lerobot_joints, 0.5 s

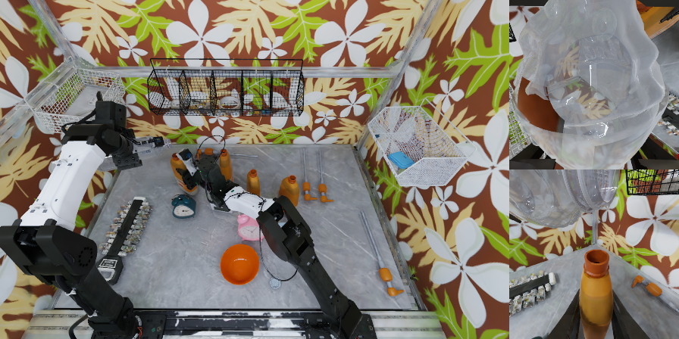R joints 45 141 111 21 -9 -2, 485 211 160, 58 79 -17, 81 -59 0, 35. L joints 1 105 112 -61 -14 75, 463 349 264, 56 25 -79, -76 -25 -61, 73. Camera -44 -58 800, 63 0 -78, 0 -100 0
{"right_j1.pos": 44.7, "right_j2.pos": 141.4, "right_j3.pos": 111.4, "right_j4.pos": 20.9, "right_j5.pos": -8.5, "right_j6.pos": -2.3, "right_grip.pos": 37, "left_j1.pos": 0.6, "left_j2.pos": 105.0, "left_j3.pos": 111.9, "left_j4.pos": -61.4, "left_j5.pos": -14.2, "left_j6.pos": 75.5, "left_grip.pos": 78}

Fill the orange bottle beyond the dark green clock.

{"right_j1.pos": 44.6, "right_j2.pos": 141.2, "right_j3.pos": 111.2, "right_j4.pos": 21.3, "right_j5.pos": -8.7, "right_j6.pos": -2.4, "right_grip.pos": 16, "left_j1.pos": 0.1, "left_j2.pos": 105.4, "left_j3.pos": 110.9, "left_j4.pos": -63.0, "left_j5.pos": -15.4, "left_j6.pos": 74.9, "left_grip.pos": 65}
